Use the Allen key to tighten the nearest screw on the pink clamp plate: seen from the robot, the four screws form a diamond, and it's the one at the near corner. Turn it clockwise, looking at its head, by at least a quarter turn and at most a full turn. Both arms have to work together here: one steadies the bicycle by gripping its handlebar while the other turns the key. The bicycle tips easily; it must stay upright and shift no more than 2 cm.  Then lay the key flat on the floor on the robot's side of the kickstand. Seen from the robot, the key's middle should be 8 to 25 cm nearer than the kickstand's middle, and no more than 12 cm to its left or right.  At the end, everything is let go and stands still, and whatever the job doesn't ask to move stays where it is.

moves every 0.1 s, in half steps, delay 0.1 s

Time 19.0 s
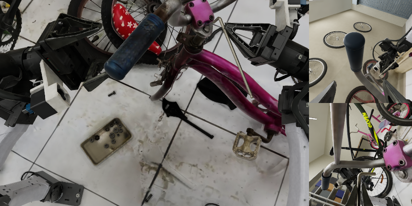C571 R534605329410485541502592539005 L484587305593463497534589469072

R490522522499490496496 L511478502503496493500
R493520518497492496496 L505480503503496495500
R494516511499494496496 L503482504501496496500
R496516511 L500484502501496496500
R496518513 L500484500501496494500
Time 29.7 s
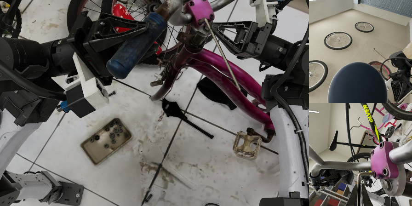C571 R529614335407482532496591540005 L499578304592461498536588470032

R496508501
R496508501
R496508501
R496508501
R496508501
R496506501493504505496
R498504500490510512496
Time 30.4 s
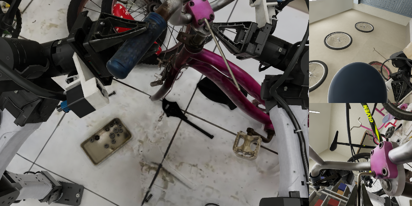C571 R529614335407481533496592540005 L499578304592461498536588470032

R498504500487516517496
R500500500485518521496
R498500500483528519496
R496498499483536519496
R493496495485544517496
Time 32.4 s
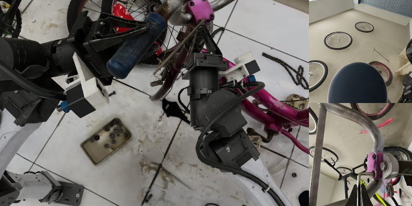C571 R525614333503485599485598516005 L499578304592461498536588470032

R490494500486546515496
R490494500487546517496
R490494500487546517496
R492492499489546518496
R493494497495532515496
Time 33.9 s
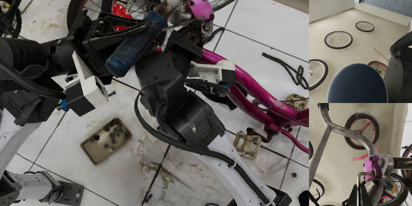C571 R522613335544506590486599500005 L499578304592461500537587469032

R517434472514494512496 L504504491507504503490
R517440472514494512496 L506506487509504503490
R518444474514492512496 L506506487509504503490
R514450475516494511496 L506506487509504504490
R512460477514492512496 L506506487509504504490
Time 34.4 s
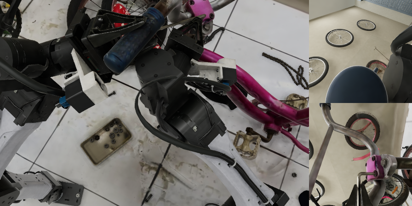C571 R521610334541504591483598504005 L499577305592460502539586467032

R522476484507498503496 L505506485511504504490
R527486491504504501496 L505506485511506504490
R529486493504506501496 L505506485509506504490
R531482490505506503496 L505506485509506504490
R534472486507506503496 L505506485509506504490
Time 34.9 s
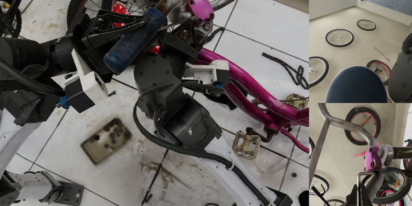C571 R518613335539503592482598504005 L499577305592460502539586467032

R536466483507504505496 L505506485509506504490
R536466483507504503496 L505506485509506504490
R536464483505504503496 L503506485509504504490
R536464485505504503496 L503506485509504504490
R536464483507504503496 L504506487509504504490
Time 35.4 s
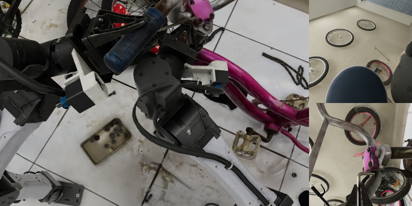C571 R519613335539503592483598504005 L499577305592460502539586467032

R536460485507504505496 L504504487509506503490
R536462485507504503496 L504506487509506504490
R536464483505504503496 L504506487509504504490
R538464483505506503496 L504506487509506504490
R538462483507506503496 L504506487509506504490
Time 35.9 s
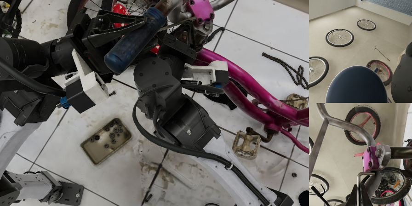C571 R519613335539503592482598504005 L499577305592460502539586467032

R536460485507504505496 L504506487509504504490
R536462485507504505496 L504506487509504504490
R536464485505504503496 L504504487509506504490
R500500500500500500496 L504504487509506504490
L504506487509504504490
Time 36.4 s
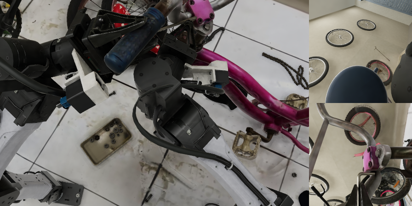C571 R518613334539503592482598504005 L499577305592460502539586467032

R504498499 L504506487509504504490
R515494503 L504504487509506504490
R517492503 L504504487509506504490
R517490503 L504506487509506504490
R519490503 L504506487509506504490
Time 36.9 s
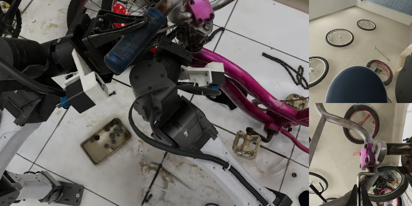C571 R516614334537504593483598503005 L499577305592460502539586467032

R519492480 L504506487509506504490
R521496456 L504506487509506504490
R526490432 L504504487509506504490
R546470417507508507496 L504504487509504503490
R553474421504506497496 L502504487509504503490
R545494435495502485496 L504506487509504504490
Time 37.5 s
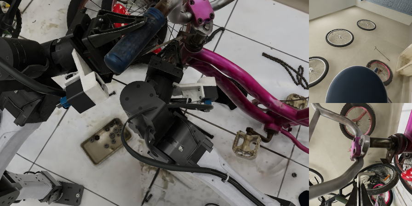C571 R512620326533505594486599499005 L499577305592460502539586467032

R531514460488496470496 L504506487509504504490
R518524478485494460496 L504504487509504503490
R512528488484490456496 L504504487509504503537
R506524491484486456496 L504506487509504504537
R506520491484482456496 L504508489505506505530
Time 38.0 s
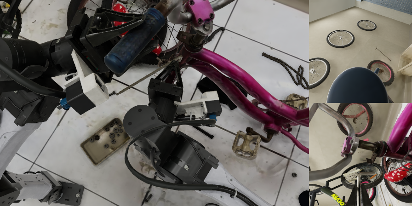C571 R512629320527509596508599489005 L498576305591458501540587472053

R507516493484482456496 L509518494493510507500
R505518493486480456496 L509520496487512508500
R503522493486480456496 L510520498485512509500
R501524494486478456496 L512522498485512509500
R501522494486478456496 L510522498483512509500
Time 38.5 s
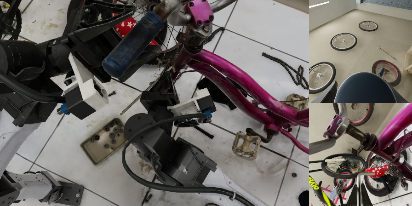C571 R508641319515516598542588479005 L498575304590457501542588479068

R503522493488478457496 L486534499483512509500
R505524493488476457496 L461544499483514509500
R504526491490476455496 L445558500480514512500
R503524491490476457496 L440566503477516516500
R503524491492474457496 L440568507475516517500
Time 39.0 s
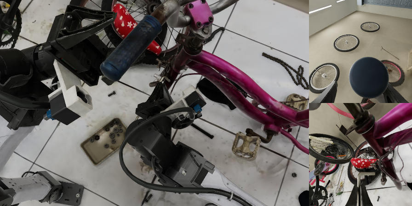C571 R504652317505524597567571479005 L490576303589455500545588484068

R503526491492474457496 L442572506473520517500
R504526489492472457496 L471568509471520517500
R504526489495472458496 L499562514465522520500
R506526487495472460496 L513554518467520520500
R506528487495472458496 L513548518471516517500
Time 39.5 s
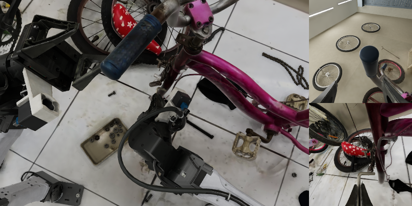C571 R501666314494535594589544489005 L479580301589454498545588484068

R505528485495470460496 L513546518473514517500
R505530485497468460496 L512544520472512515500
R505532485497468462496 L512544520472512515500
R505532483497466462496 L514544520472512515500
R505534483497466462496 L512544520472512515500
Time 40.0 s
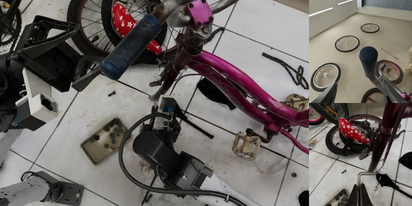C571 R500678310486544589598521505005 L479580301589455498544588483068

R505534483499466462496 L512544520472512515500
R505538481500464464496 L512544520472512515500
R505540481500464464496 L512544520472512515500
R504544479500462465496 L512544520472512515500
R504546479500462467496 L511536514478512512500
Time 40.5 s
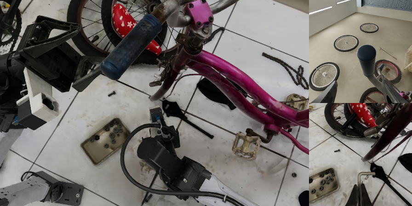C571 R499694305479555581596496528005 L480582302590456498543588480068

R506520489502472477496 L507522507485510509500
R504522489503472481496 L505512503489506506500
R502528489503472481496 L503508506492504503500
R506532491503476481496 L503506506492504503500
R506540497503480485496 L501504504494502501500
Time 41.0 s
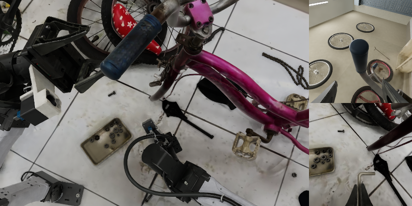C571 R500707299473563573586482547005 L481585303592460498538589473068

R502548502504486491496 L501504504494502501500
R505562503502488489496 L501504506494502501500
R507554505502492489496 L501504506
R509542506503496493496 L501504504
R510530508 L503504504
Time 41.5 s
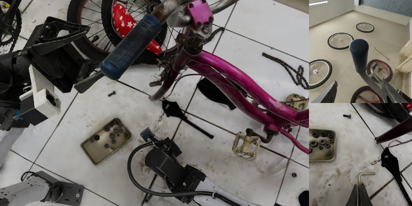C571 R499720297470565570580477555005 L481585303592460498538588473068

R510528510 L503504504
R510522510 L501504504
R508516511 L501504504
R506508513 L503504504
R506506513 L503504504
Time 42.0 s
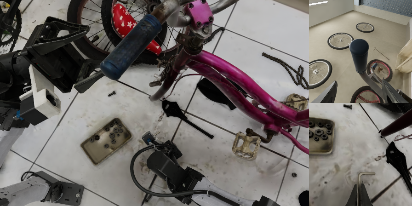C571 R501728296470565570579477556004 L481585303592460498538588473068

R506506513 L501504504
R506506513 L501504504
R506506513 L503504504
R504500513 L503504504
R503494516 L501504504
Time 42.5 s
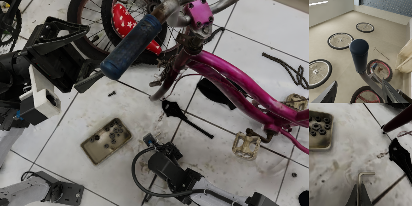C571 R501731295470565570579477556004 L481585303592460498538588473068

R503488516 L501504504
R503488516 L503504504
R501486516 L503504504
R503486516 L503504504
R501486516 L501504504
R501486516 L501504504
R501486516 L501504504
R503486516 L503504504
R503486516 L503504504
R501486516 L501504504
R501486516 L501504504
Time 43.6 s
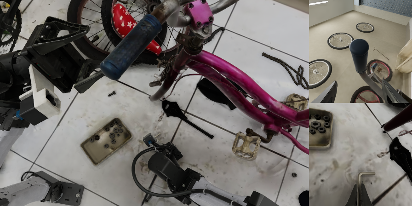C571 R501732295470565570579476557004 L481585303592460498538588472068

R499494516506502501496 L503504504
R499502518506502501496 L503504504
R501510516506502499496 L503504504
R504512513 L503504504
R506510513 L503504504
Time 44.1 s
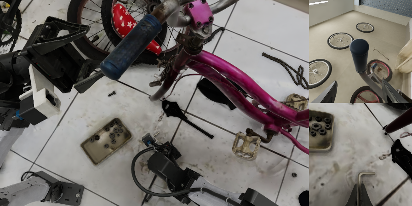C571 R500733296469564570579476557004 L481585303592460498538588472068

R506510513 L501504504
R506508513 L501504504
R508504513 L501502504
R506498513
R506494513
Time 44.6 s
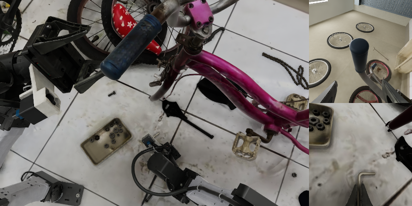C571 R500736296469564570579476557004 L481585303592460498537588471068

R506494513
R506492513
R506492513
R506492513
R506492513
R506492513
R506492513
R504492511
R504494509
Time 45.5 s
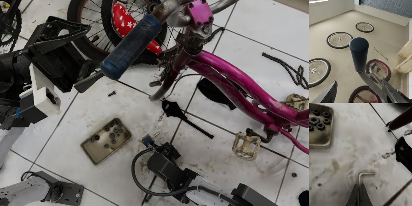C571 R500736296469564570578475557004 L481586304592461498537588470068

R504494509
R504494509
R504494509
R504494509
R504494509
R504494509
R504494509
R503496508
R501496506
R499496504
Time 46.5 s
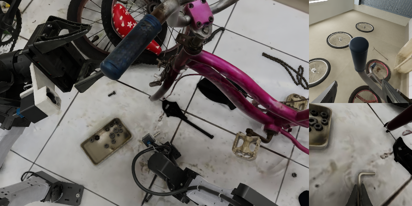C571 R500736297470563571579475556002 L481586304592461498537588470068

R499496504
R499496504
R499496504
R500500500
hold
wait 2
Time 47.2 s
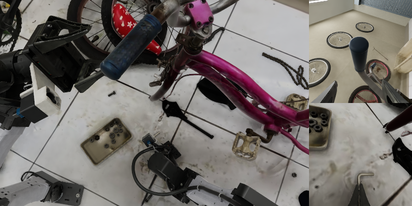C571 R500735297470563572579474556000 L481586304592461498537588470068

hold
R502480500500500498518
R502458498500500498518
R501410492500500502531
R492366489506500509520
R485338486509500515509
